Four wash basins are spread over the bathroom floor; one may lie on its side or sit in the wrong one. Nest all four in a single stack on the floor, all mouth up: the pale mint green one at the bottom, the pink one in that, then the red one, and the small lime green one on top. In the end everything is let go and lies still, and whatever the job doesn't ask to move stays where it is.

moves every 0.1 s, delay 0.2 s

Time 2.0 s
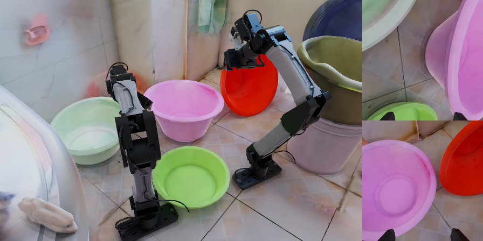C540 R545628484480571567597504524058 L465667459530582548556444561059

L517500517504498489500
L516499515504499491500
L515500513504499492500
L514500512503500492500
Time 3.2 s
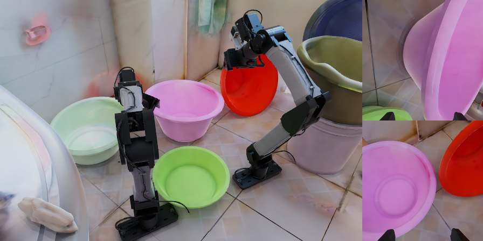C540 R544628484480571567597504525058 L472670465539575553543434562059

L506496504502502497500
L506497503502502498500
L504498503
L502498502
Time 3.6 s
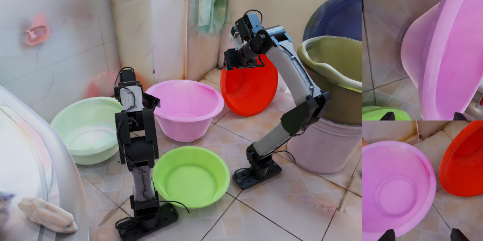C540 R544628484480571567597504525058 L473670466541574553543433561059

hold
hold
hold
L505510509
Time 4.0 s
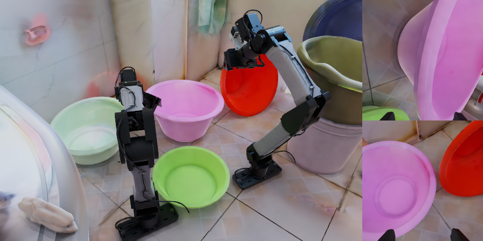C540 R544628484480571567597504525058 L474670466542573553543432560059

L511520519
L511520517
L509523518
L506522520502497503500
L504520519502497503500
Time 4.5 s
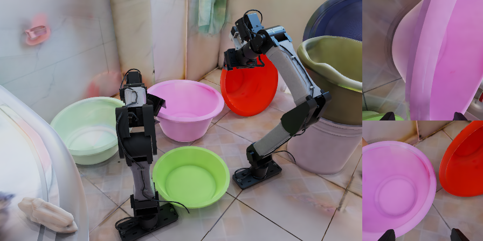C540 R544628484480571567597504525058 L479675471545573552543432560059

L502518516501497503500
L497510511502497503500
L496505508502497503500
L496505504501497503460
